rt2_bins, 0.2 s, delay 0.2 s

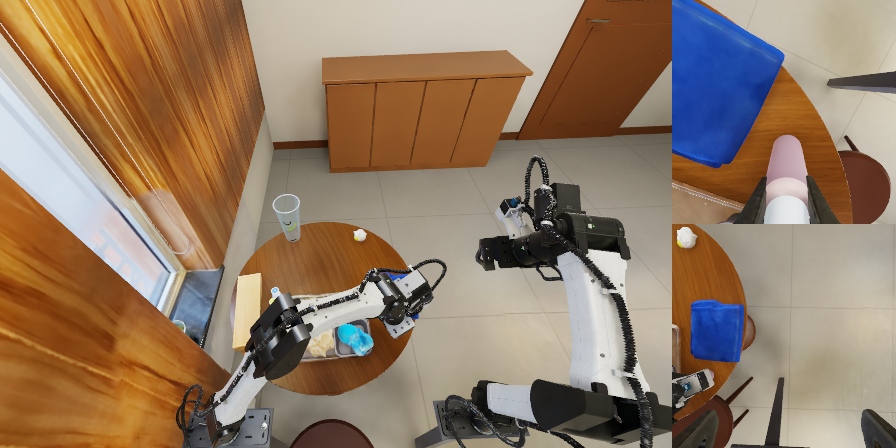R 272 -351 311, 46 2 -89, 3 -100 -1, 94. L 222 -135 70, 11 -24 -96, -91 -41 0, 23. Camera -100 26 871, 66 0 -75, -3 -100 -3

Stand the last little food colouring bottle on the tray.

0 128 128 128 128 128 128 0 128 128 141 128 128 128 208
